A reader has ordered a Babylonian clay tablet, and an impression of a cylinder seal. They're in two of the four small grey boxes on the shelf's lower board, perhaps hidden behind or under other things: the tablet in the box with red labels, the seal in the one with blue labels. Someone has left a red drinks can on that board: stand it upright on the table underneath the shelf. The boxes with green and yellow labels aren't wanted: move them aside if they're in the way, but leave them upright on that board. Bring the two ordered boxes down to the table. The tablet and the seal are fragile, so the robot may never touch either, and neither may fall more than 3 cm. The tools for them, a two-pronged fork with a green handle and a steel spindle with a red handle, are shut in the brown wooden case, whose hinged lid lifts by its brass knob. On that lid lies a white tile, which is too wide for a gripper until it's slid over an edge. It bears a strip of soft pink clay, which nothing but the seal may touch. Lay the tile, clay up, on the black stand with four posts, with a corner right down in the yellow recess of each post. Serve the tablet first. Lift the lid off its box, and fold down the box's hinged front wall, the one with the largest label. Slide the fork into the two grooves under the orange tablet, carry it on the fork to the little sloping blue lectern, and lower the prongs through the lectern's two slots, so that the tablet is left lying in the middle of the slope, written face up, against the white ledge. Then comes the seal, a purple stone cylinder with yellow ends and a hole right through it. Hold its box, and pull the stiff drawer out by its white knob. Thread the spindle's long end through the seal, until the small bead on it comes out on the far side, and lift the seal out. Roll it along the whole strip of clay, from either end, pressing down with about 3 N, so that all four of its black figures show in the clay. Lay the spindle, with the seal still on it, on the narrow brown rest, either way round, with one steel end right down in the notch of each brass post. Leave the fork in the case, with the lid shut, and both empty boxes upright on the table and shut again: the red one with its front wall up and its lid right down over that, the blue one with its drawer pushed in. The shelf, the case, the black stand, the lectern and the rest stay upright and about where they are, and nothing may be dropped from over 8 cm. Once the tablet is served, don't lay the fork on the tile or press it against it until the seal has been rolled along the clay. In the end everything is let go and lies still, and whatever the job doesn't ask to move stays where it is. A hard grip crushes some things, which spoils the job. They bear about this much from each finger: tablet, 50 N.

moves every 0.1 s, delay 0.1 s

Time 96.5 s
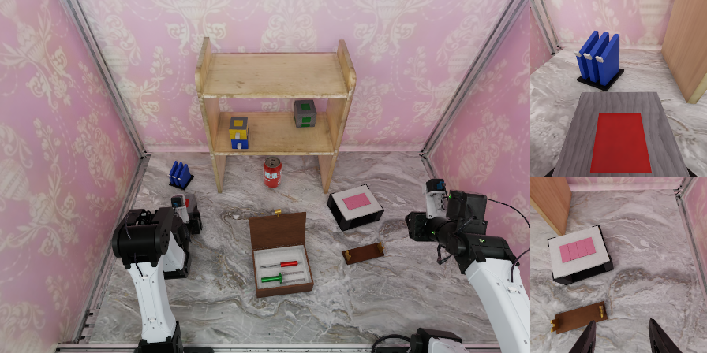C550 R601674356500571570600502498049 L433716394492527596600500509062

L501504499
L501505499
L501506499
L501506499
L501505499
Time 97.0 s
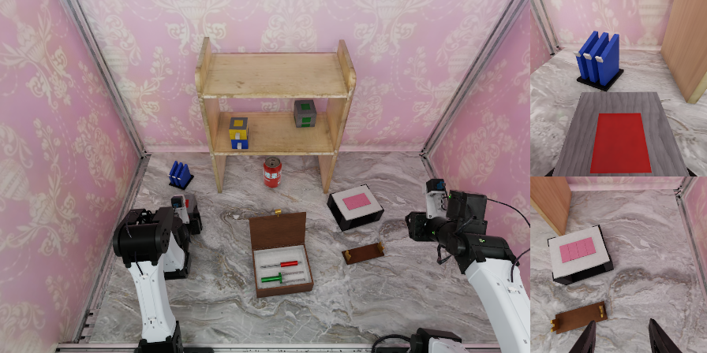C550 R601674356500571570600502498049 L433717394492527596600500508062

hold
hold
hold
hold
hold
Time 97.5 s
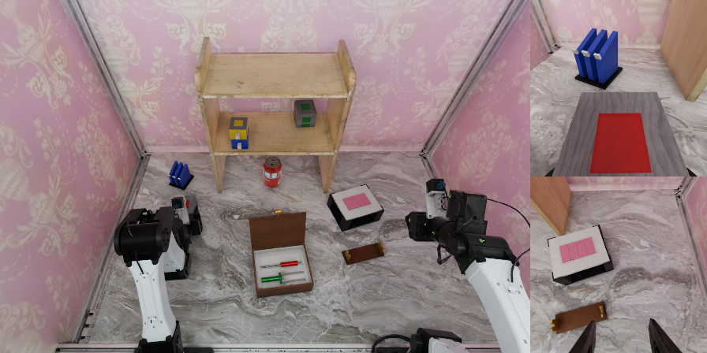C550 R601674356500571570600502498049 L433717394493526596600500508062

L500501499499500500527
L500501499499500500527
L500502499499500500516
L500504499
L500504499
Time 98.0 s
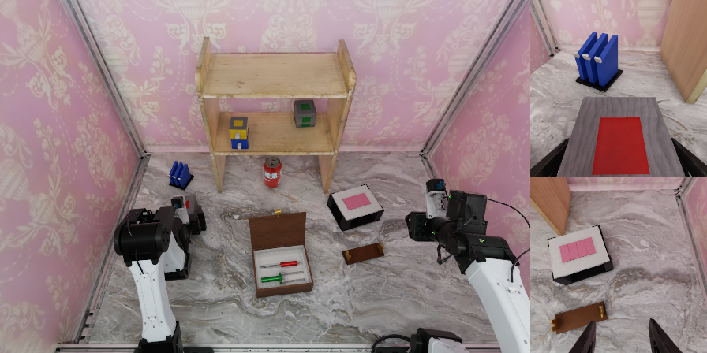C550 R601674356500571570600502498049 L433716394493525597600500508088

L500504499
L501504499
L501504499
L501494495
L501484492
L501472489
L501464489
L503465490
